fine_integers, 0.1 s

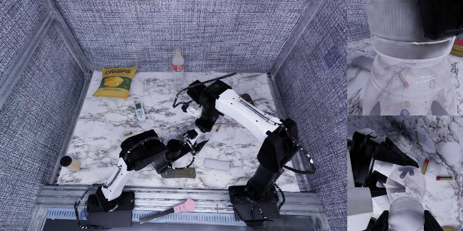R 264 -120 162, 1 -2 -100, 82 -58 1, 39. L 261 -116 63, 51 -86 -8, -86 -51 -1, 53. Camera -100 20 882, 51 0 -86, -5 -100 -3
26383,-12019,16229,27755,14329,-44,3890,26134,-11645,6284,16616,-9586,15450,5304

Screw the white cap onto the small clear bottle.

26391,-12017,16229,27701,14430,-38,2572,26360,-11459,6290,16823,-9394,15493,4238
